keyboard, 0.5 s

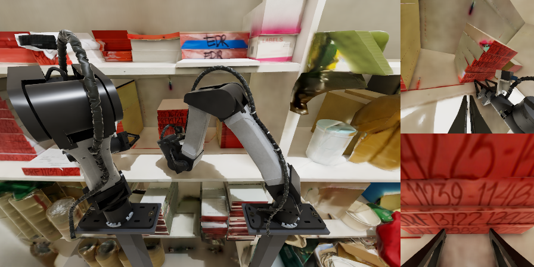R -87 405 593, 2 26 97, 100 -1 -2, 74. L -258 306 508, 45 22 86, 84 -43 -33, 6. Camera 430, 0 49 87, 100 0 0

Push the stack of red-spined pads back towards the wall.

R> d1 r3 w20 j1
